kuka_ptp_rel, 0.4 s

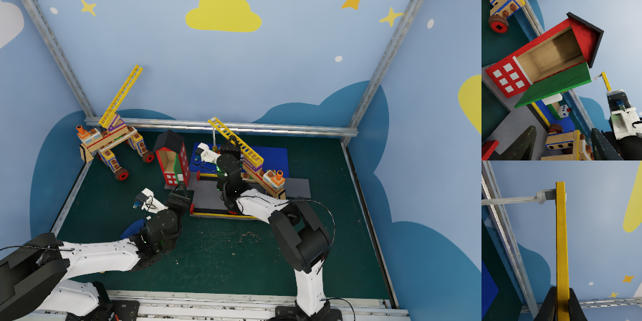R joints 39 112 72 43 42 -89, 496 -53 250, 100 -6 3, -3 -2 100, 10. L joints -51 81 29 43 -51 -71, 326 113 185, 99 1 -11, 10 -44 89, 55. Camera -115 -76 901, 62 -1 -78, 3 -100 3

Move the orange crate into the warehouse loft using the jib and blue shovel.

R: PTP_REL {A1 0.15, A2 0.94, A3 1.62, A4 -0.62, A5 2.56, A6 -0.11}
R: GRIP(5.9)
L: PTP_REL {A1 3.29, A2 -8.33, A3 1.88, A4 -18.04, A5 5.10, A6 9.85}
L: GRIP(56.1)
